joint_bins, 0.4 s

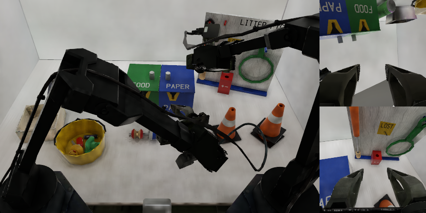R joints 29 10 26 -71 46 94, 455 -194 199, 70 -37 -61, -33 -92 19, 57. L joints -84 32 15 67 98 46, 234 -18 203, 86 49 -16, -47 87 15, 43. Camera -257 -6 697, 72 1 -70, 1 -100 0

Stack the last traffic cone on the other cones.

121 106 140 192 128 67 223 128 128 128 128 128 128 168
